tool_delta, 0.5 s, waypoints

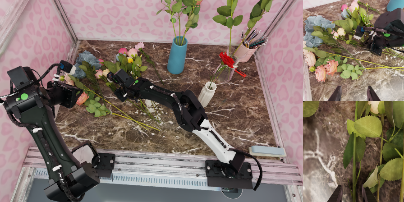R -167 840 483, -46 81 37, 63 0 78, 28. L -284 590 349, 28 72 64, 92 0 -40, 36. Camera 871, 0 89 46, 100 0 0

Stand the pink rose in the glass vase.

R499502520499501502499 L500500500500500500501
